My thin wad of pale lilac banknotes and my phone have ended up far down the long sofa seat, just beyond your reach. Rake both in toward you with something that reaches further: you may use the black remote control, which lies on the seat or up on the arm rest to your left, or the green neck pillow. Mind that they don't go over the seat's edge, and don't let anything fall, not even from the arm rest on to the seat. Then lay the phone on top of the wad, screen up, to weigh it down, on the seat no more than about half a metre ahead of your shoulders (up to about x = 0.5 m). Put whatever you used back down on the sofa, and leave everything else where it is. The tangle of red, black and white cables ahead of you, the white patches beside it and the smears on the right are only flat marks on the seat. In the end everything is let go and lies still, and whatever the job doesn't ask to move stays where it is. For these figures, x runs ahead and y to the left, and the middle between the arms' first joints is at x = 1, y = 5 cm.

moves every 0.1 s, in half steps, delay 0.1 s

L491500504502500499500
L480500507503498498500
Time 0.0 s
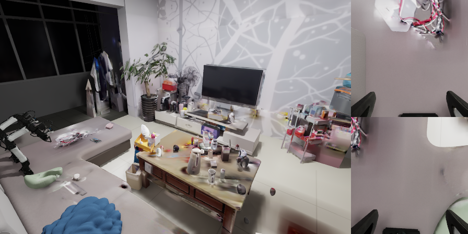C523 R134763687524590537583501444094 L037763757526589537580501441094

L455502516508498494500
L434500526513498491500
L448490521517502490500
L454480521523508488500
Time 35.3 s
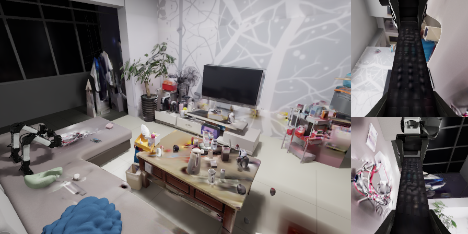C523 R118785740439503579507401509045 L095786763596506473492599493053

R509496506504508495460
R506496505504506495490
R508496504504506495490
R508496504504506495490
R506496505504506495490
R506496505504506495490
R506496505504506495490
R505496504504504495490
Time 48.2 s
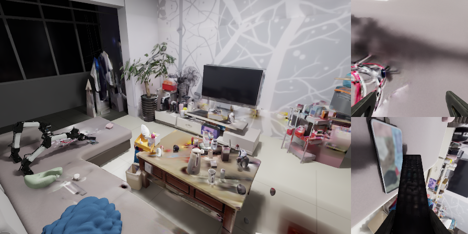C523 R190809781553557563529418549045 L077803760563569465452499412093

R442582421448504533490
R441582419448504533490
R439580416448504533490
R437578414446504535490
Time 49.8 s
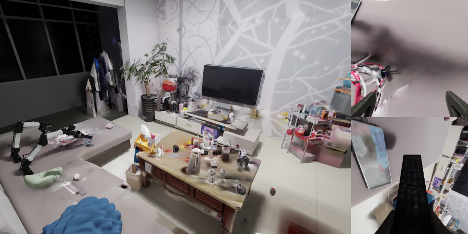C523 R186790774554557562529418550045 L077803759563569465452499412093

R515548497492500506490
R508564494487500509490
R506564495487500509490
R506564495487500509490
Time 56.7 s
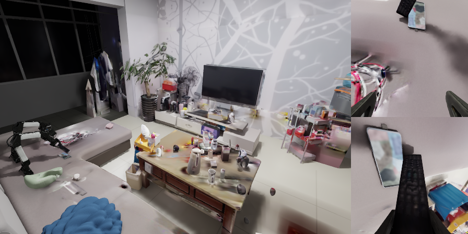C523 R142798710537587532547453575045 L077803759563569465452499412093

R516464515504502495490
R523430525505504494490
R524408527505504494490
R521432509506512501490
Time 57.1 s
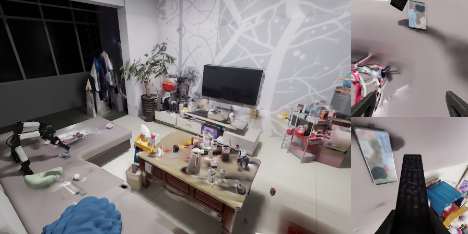C523 R145785715542581540543443570045 L077803759563569465452499412093

R516476488503520508490
R512534466505530516490
R517550455512536516490
R520554453522542513490
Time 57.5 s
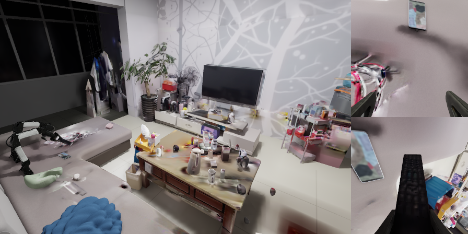C523 R147781713545579542550439562045 L077803759563569465452499412093

R527540466531542509490
R531528478539544506490
R535524484544544505490
R535524484545544504490
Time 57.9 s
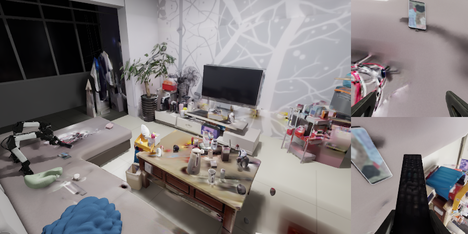C523 R149787705551574544562433541045 L077803759563569465452499412093

R535524484545544504490
R537522483545544504490
R538520484547544503490
R540518480546544501490
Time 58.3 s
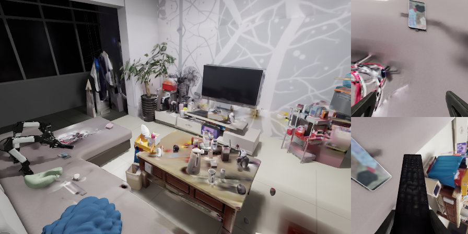C523 R152792701559566546568429515045 L077803759563569465452499412093

R539516479546544501490
R541514478547546500490
R542514477547548500490
R544514473547548500490
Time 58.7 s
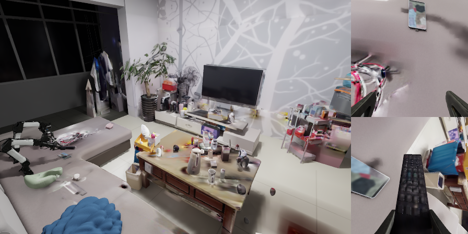C523 R155796697566558547570430488045 L077803759563569465452499412093

R545512470546550499490
R545510467548550497490
R544508468548550497490
R544508465548550497490
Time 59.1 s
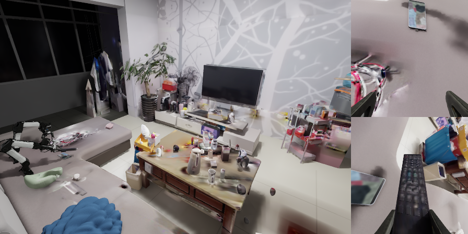C523 R158801693574551544567436462045 L077803759563569465452499412093

R544508463548550497490
R543514461548550497490
R543522461544550500490
R540530460544550503490
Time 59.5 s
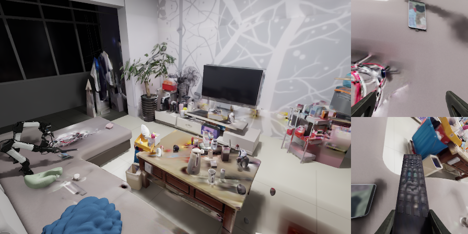C523 R162802688583542538556446437045 L077803759563569465452499412093

R539530459544550503490
R540528456546552501490
R539528454544552500490
R537528453544552500490
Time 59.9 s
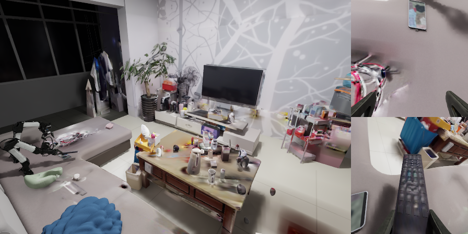C523 R165806684588538530545459420045 L077803759563569465452499412093

R536530451544552500490
R535530450544552500490
R532532449544552500490
R528536450542548499490
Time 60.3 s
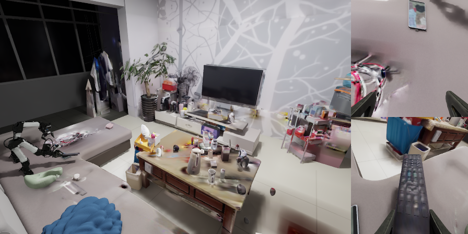C523 R169809679592534519527477407045 L077803759563569465452499412093

R525538452537544500490
R518534457528538502490
R512532466520530500490
R510532473513522501490
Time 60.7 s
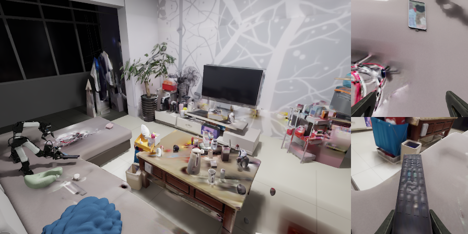C523 R173812675594532509511495401045 L077803759563569465452499412093

R507540475506518501490
R504542475504516502490
R504542475502516503490
R504540475502516503490
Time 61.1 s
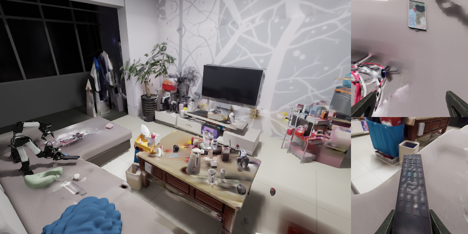C523 R173815675595532507508498400045 L077803759563569465452499412093

R505536476501514502490
R502532476500514503490
R501528477498512501490
R501526477497512502490
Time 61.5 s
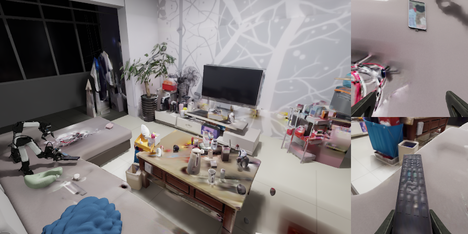C523 R174816675595531507507500400045 L077803759563569465452499412093

R501528477498512504490
R499530478496512505490
R499526481496510505490
R498516487497506502490
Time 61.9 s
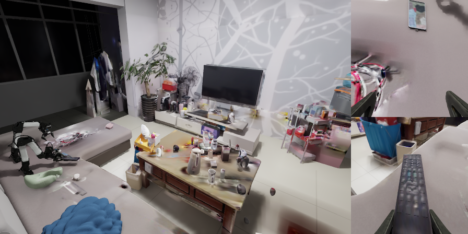C523 R174819673595532503504499400045 L077803759563569465452499412093

R500506493
R500502497
hold
hold
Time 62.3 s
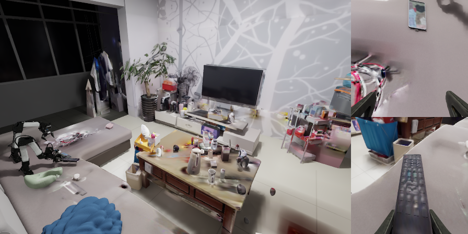C523 R174819672595532501502499400045 L077803759563569465452499412093

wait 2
R500504500 L509502496
R500508500 L517506490501500502500
R500518500 L540512473502502506500
R497524500500500503490 L562518460503500508500
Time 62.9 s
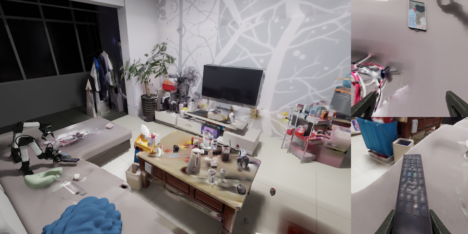C523 R174820672595532501502498400045 L079804758563569463451498413093

R498518501 L550512471506500505500
R500514503 L552512477510496507500
R501514502502498499490 L556512481513494508500
R500522503 L567516476511492509500
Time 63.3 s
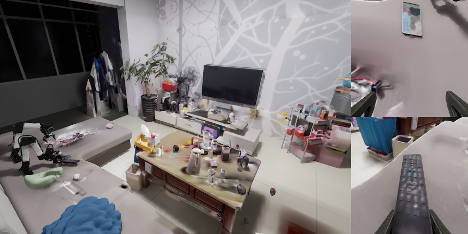C523 R173825671594534501502497400045 L087806751559571462450496414093

R498524501500498500490 L577518466511494509500
R501520504 L578518468513492508500
R501518504502498499490 L576520474514492509500
R501518504 L577522476514490509500
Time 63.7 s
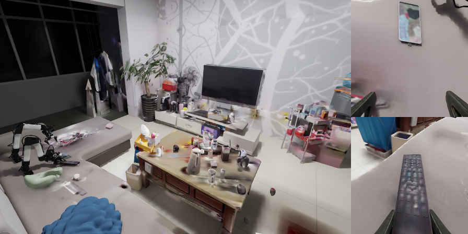C523 R173829671594535500501497400045 L099809741555575463448496415093

R501520504500498500490 L579526477513490511500
R500526503 L582530480511490509500
R497526502496496505490 L589534482511490509500
R496528501496496508490 L593536484513490508500
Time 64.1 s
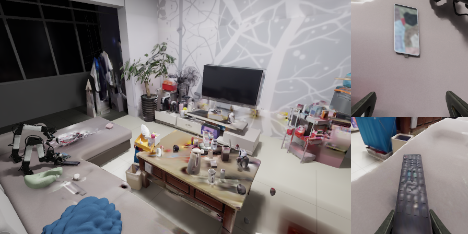C523 R174830671595532501501499400045 L107811733551578464448495415093

R496528501494496509490 L594532486513490508500
R496528501494496509531 L594530483515490507500
R494526502494496509531 L594530483515490507500
R494524502493496510526 L593534482515490507500
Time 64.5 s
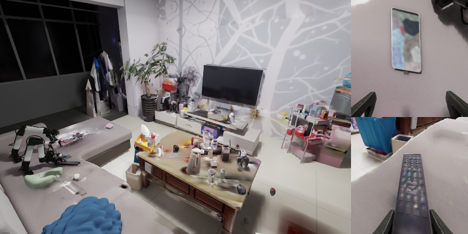C523 R174832671595532500501499400074 L120815725547582467448495415093

R495514504494496509500 L593538479513490508500
R492510503494496509500 L591540478513490508500
R492506503494496509500 L580540481511490509500
R489486505496496508500 L572550480510490510500
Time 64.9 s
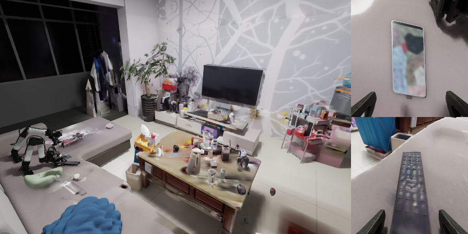C523 R173833671594533500501498400074 L134818719545584470448498415093

R488462507496496505500 L565560477508492511500
R480438507498496507500 L553570481508492511500
R472432503497498512500 L541576485507492510500
R468466501493498518500 L525560497506492508500
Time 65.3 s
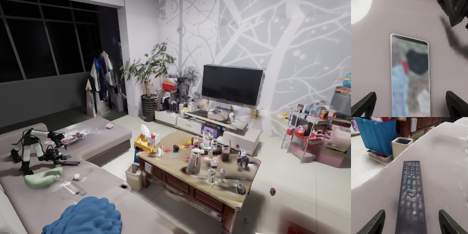C523 R174820671595530501501502400074 L142825713542586472448497414093

R462478498490498527508 L523542508507492502500
R456482497486498535508 L527530513507492500500
R458468501489500533500 L529524513508494497500
R461456504492500533509 L528524512508494497500
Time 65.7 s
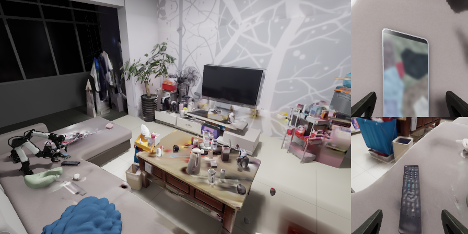C523 R170810672593535502501503400082 L142828712540587472450495414093

R459478498487500537509 L525524511508496497500
R456492490486500538505 L524522509508496497500
R456494490488500534500 L524522509508496497500
R460494492490498530500 L524522509508496497500
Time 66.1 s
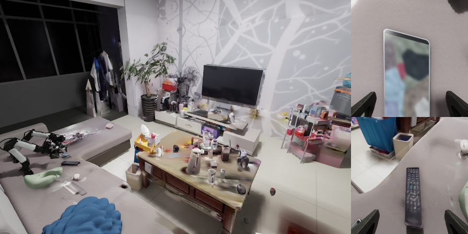C523 R167804672589546500499502400091 L143829713540587472450496413093

R465492496493498525500 L520520507508496497500
R467490499495496521500 L515510507505498496500
R470486502496496518500 L512498506
R472482506499494516500 L508494504
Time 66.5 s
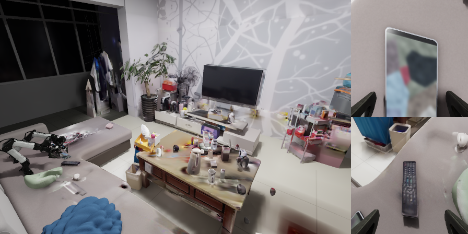C523 R164803670585553498498499400091 L145832713541588475451498413093

R475478506499494513500 L504496502
R475478506499496513500
R478482507498496511500
R479486505499494508500
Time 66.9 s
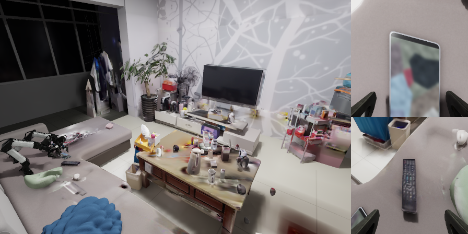C523 R163801671583556497497499400091 L145831714542587476451500413093

R481490504499494508500
R482492503499494506500
R484490505501494504500 L497502500
R485488506501494504500
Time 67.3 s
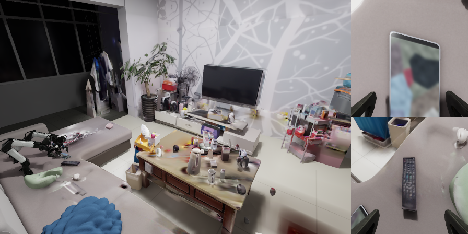C523 R162801671582557497498499400091 L145831714542587476451500413093

R486490505501496504500
R491494504
R494500499
R496504498
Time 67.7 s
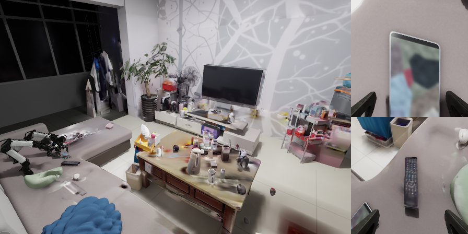C523 R161800671581558499500499400091 L145831714542587476451500413093

hold
hold
hold
hold
